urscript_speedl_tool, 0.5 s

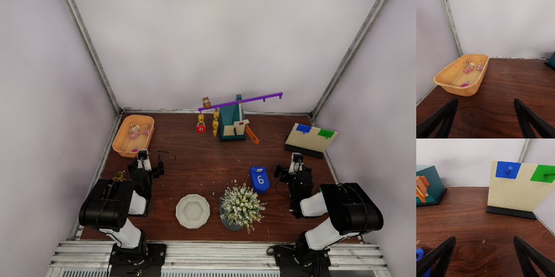R 386 816 501, 16 29 94, 99 -7 -14, 92. L -250 791 507, -13 17 98, 99 5 12, 93. Camera 894, 2 79 62, 100 -2 0

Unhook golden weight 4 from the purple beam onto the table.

speedl(in_tool([0.000, 0.000, 0.000, 0.00, 0.00, 0.00]), a=5) # right
rq_move(2) # right
speedl(in_tool([0.039, 0.080, 0.021, -0.01, 0.03, -0.02]), a=5) # left
rq_move(35) # left
